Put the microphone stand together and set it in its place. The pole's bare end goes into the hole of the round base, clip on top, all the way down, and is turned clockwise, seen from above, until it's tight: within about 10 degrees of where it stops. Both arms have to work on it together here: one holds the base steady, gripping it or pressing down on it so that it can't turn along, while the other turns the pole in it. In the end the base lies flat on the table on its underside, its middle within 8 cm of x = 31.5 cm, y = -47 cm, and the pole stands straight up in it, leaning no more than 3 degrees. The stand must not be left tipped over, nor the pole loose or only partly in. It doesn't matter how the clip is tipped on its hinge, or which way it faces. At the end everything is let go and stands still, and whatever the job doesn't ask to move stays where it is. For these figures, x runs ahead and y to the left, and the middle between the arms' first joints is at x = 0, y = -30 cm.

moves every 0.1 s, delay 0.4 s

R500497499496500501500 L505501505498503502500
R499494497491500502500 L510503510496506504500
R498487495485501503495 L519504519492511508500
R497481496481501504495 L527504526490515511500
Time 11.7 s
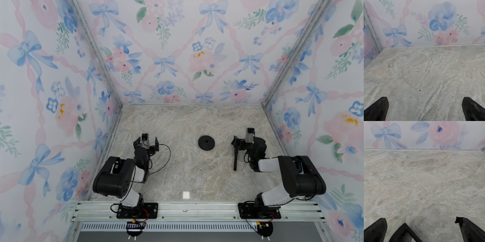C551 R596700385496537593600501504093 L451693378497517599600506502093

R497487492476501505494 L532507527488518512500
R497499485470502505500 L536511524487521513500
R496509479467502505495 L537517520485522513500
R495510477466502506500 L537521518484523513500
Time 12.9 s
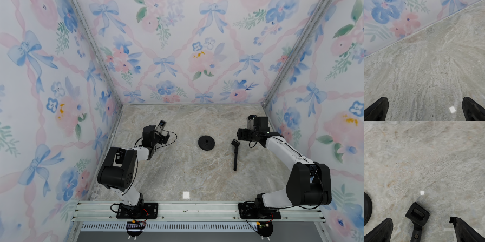C551 R596692382495581558599510494077 L472697396529544585587525457093

R493509473469504503495 L538516495489528504500
R493508473468505503500 L538514493489529503500
R493508473468505503494 L538514489489529502500
R493508472468505502500 L538513487489529500500
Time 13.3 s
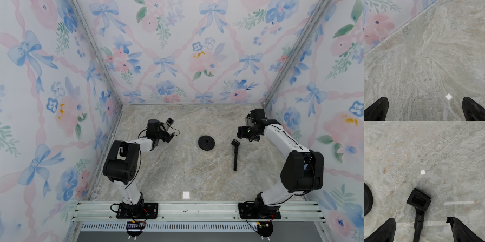C551 R595694380495594534599510487070 L482701400543555571572526436093

R493507471468505502495 L538513485490529499500
R493506471468505501500 L537513483490529497500
R493504472471505501500 L536513481490529495500
R494502473474504501500 L536511479490529494500
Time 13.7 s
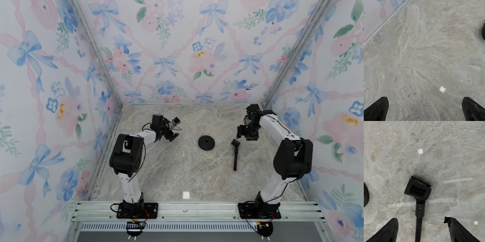C551 R594698377494600506598507479062 L493704401558564551550521416093

R494498475481503501500 L535510477490529492500
R495496480487502501500 L534509476490529490500
R495494483491501501500 L533509474490528488500
R496495487493501501500 L530508474490526487500
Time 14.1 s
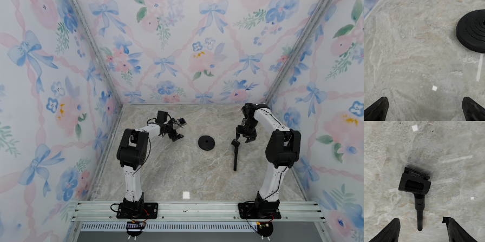C551 R593701374494598483597501474060 L503708399569566530528514405093

R496495489494501501500 L524505475491520488500
R496496490494501501500 L521502477492517488500
R496496490494500502500 L518499479493515488500
R496496490494500502500 L517499483494514488500
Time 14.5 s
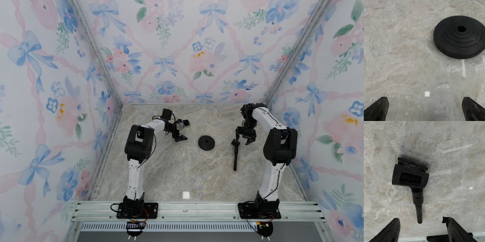C551 R593701372494597477596499473060 L512712396578562508505507400093

R496496490494500502500 L516499484494512489500
R496496490494500501500 L513499485493510491500
R496496490495500501500 L513499486493509491500
R496496490495500501500 L512499487494509490500
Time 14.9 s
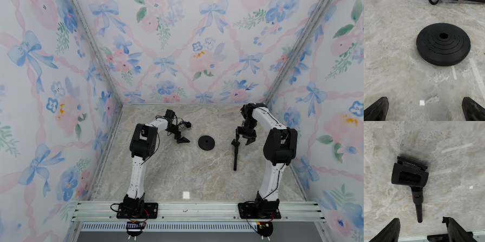C551 R593701371494597476596499472060 L516713393583556495492503400093

R497497490495500501500 L512500486493509490500
R497497490495500501500 L511499486493508491500
R497497490495500501500 L509497488494506493500
R497497490495500501500 L506496489495504494500
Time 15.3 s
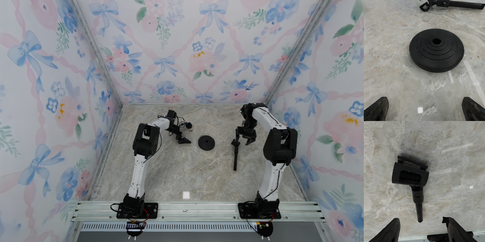C551 R593701371494597476596500472060 L519714392585551488485502401093

R497497490494500501500 L505495491495503495500
R497497491495500501500 L504496492495502495500
R497497494496500501500 L504497492495502496500
R497498496497500501500 L504496492495502496500
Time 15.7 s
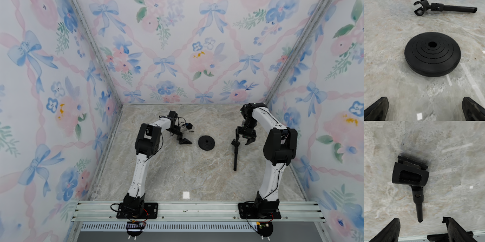C551 R593701371494597476596499472060 L521715390586548484481501402093

R498499497 L504497492495502496500
R498499497 L504497492495502496500
R498499497 L504497492495502496500
R498499497 L504497492495502496500
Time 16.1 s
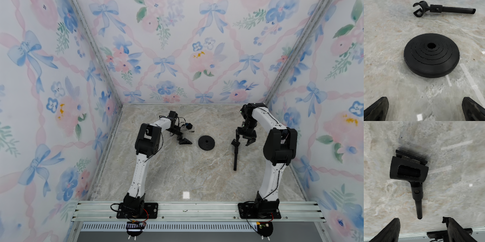C551 R592700370493596474596499472060 L521715390587547483480501402093

R498499497 L504497492495502496500
R498499497 L503498493496502497500
R498500498 L503498494496502497500
R498500498 L503499494496502497500
L503499495497501497500
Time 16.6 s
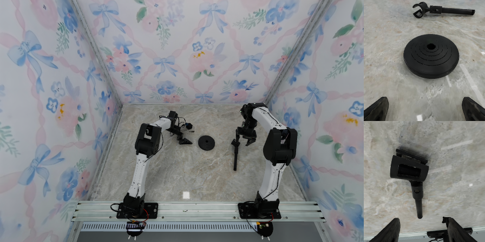C551 R592700370493596473596499472060 L521714390587546483480501402093

L503499495497501497500
L503499495497501498500
L503499495497501498500
L503499495497501498500
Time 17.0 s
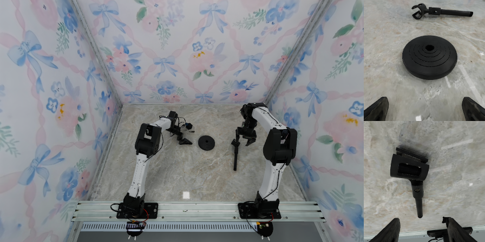C551 R592700369493596473596499472060 L521714389587546482480500402093

L502499495497501498500
L502500495497501498500
L502499495497501498500
L502500495496501498500
L502499495496501498500
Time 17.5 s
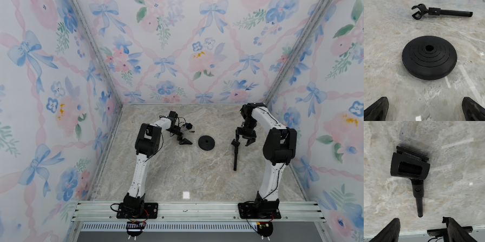C551 R592700369493596472596499472060 L521714389587546482480500402093

L502500495497501498500
R498505500500500500493 L508502494497503498500
R495509499501500500493 L513504493497505498500
R491518497501499500489 L523508491497507498500
R489526496501499500493 L529510488497509498500
R490529497502500500494 L532509484496508498500
R492530500504500501500 L532506483496506498500
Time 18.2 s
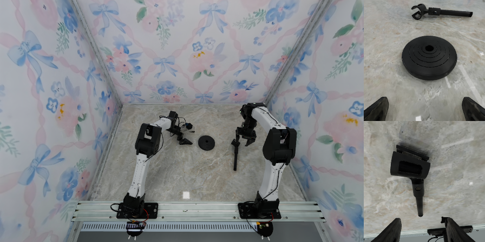C551 R591700369493596472596499472054 L522714389587546481479501402093

R496531502505501501500 L527502478496504498500
R498531502505501500500 L524500476496503498500
R498526502505501500500 L521500472496503499500
R498522501504500500500 L521498470498503500500
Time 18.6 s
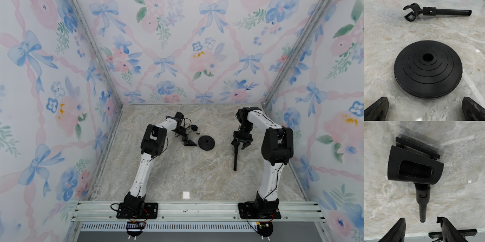C551 R588708366493595469596498474046 L531717387585546475471501404093

R498514502504500500500 L522498468499504501500
R499509502503500500500 L521498469499503502500
R500505502 L515498478499502502500
R500504501 L511498482499501503500
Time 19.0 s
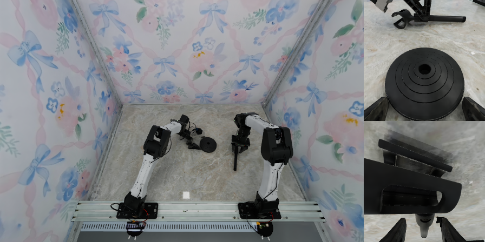C551 R587717364493595470596499473045 L538718379586542470467499406093

R501504500 L509498485499500503500
R501503500 L508498485499500503500
R501503499 L508498485499501503500
R501503499 L507498487499501503500
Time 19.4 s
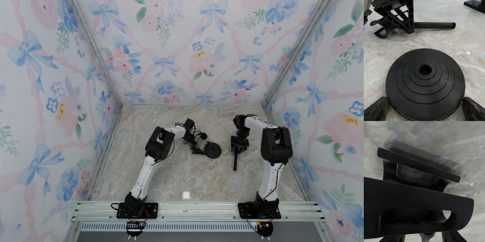C551 R587718365493596472596499473045 L544718371584541466463499407093

R501503499 L506498488499500503500
R501503499 L505498488
R501503499 L505498487499500503500
R501503499 L506498487
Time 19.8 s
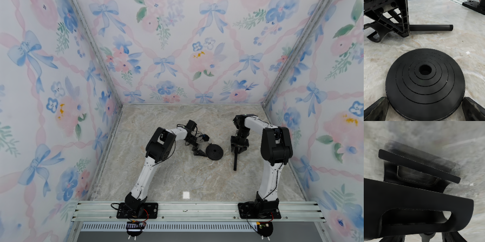C551 R587718365493596472596499473045 L547718368584542465462499408093

L505498489
L503498492
L501498494
L500498495
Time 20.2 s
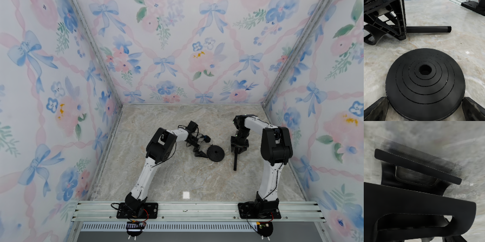C551 R587719365493596472596499473045 L548718366584542465461499408093

L500498495
L500498495
R500498501 L500498495
R500498501 L500498495
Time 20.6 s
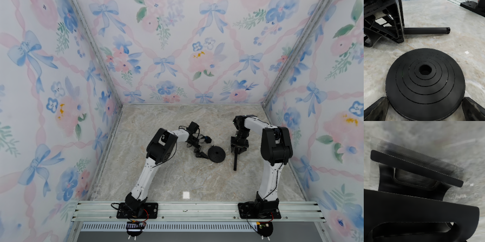C551 R587719365493596472596499473045 L549718365584542465461499408093

R500498501 L500498495
R500498501 L500498495
R500498501 L500498496
R500498501 L499498498
R500498501 L499498499
R500498501 L499498499
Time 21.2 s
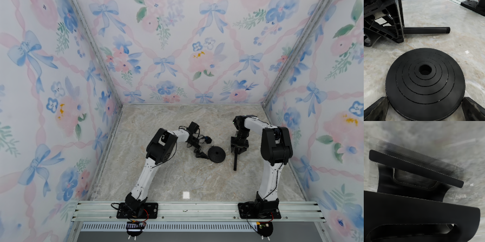C551 R587719365493596472596499473045 L549718364583543465462499408093

L499498499
L499498499
L499498499
L499498499
L499498499
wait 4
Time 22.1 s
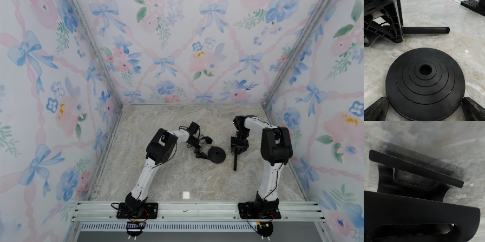C551 R587719365493596472596499473045 L549718364583544465462498408093

hold
hold
hold
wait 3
R500500499500500500460 L498498501500501499500
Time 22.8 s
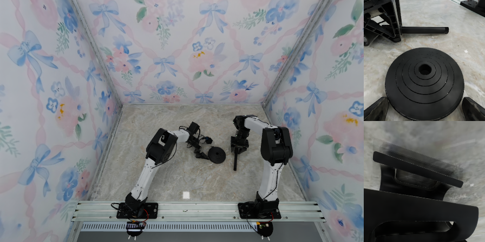C551 R587719365493596472596500473045 L549718364582544465462497408093

R500500500500500500460 L495496502
R500488500503500500477 L492492503499501497500
R500475500505500499478 L489488504499501496500
R500462500508499498478 L492484504499501495492
R499455499509499498478 L494482504500500495492
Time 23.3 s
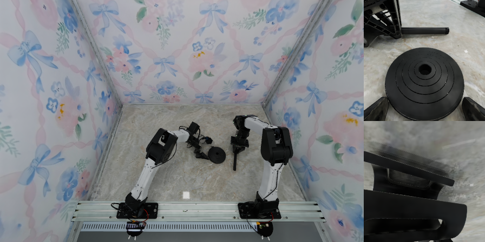C551 R587719365493596472596499473023 L549718363582544465462497408093

R499454498509499497490 L498480504501500494495
R500469497505499498490 L499483504501500494500
R498470497508497498490 L500484505501500494500
R496469497512496498490 L500486505500500494500
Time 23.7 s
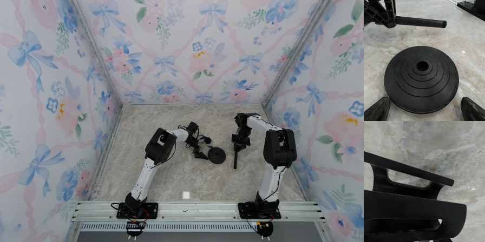C551 R586709366493598481596502473023 L546716363582544463461494408085

R495471498512495499490 L500487505500500495500
R493471498516494500490 L500488506500500495500
R492477499517492500490 L500489506501500495500
R488483500520490500490 L500490506501500496500
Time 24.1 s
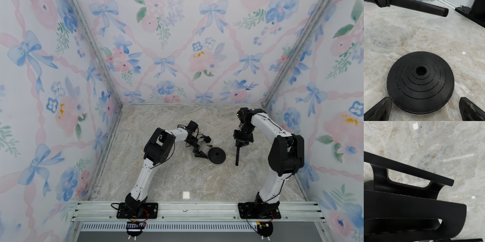C551 R585697366495599491597503476023 L546713362583542463461496408085

R486484504523488501490 L500490507501500496500
R485486509525488501490 L500490507501500496500
R484488512526488502490 L500490507501500496500
R483490515527488502490 L501489508502500495500
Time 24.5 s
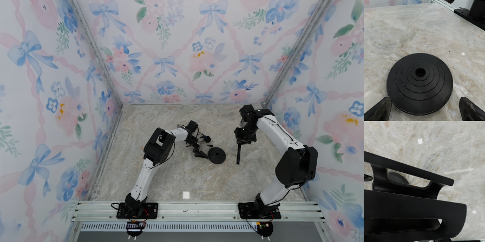C551 R583687363494600505598507481023 L546713362583542462461495408085

R482491516528487502490 L501489508502500495500
R481490518529487503490 L501489508502500495500
R479489520530487503490 L501489508502500495500
R479487521531488504490 L501490508502500495500
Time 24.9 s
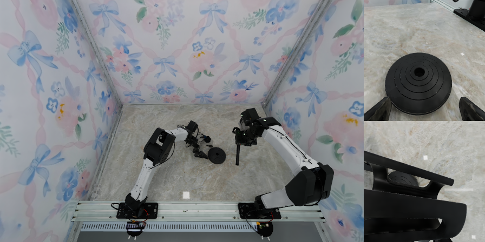C551 R578681360490596528599512496023 L546713362583542462461494408085

R478485521532488504490 L501490508502500495500
R478483521533488505490 L501490508502500495500
R477481521533489505490 L501490508502500495500
R476480521534489506490 L501490508502500495500
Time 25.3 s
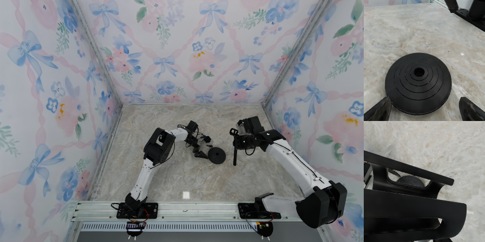C551 R573680358482587546598514512023 L546713362583542462461494408085

R475479521534489506490 L501491508502500496500
R475479520535490507490 L501492508503500497500
R475477519535491507490 L502495505502500498500
R481475519529494506490 L501498502
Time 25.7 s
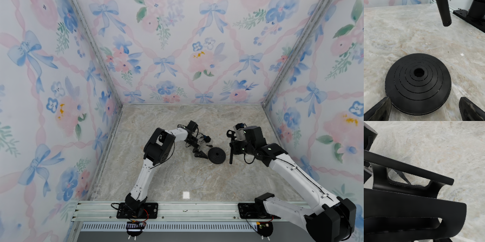C551 R568679358473573563596513527023 L546712362583540462460494408085

R483474519528495507490 L501499502
R485474518527496507490 L501499502
R485479513526495507490 L501499502
R487479512523496506490 L501499502
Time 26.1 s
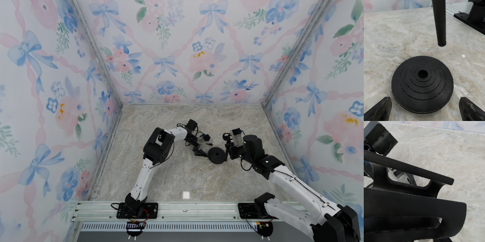C551 R562681358463558573592509539023 L546711363584539462461496408085

R488477512522497507490 L501499502
R488478511521497507490 L501499501
R488482509521497506490
R491483509517498505490
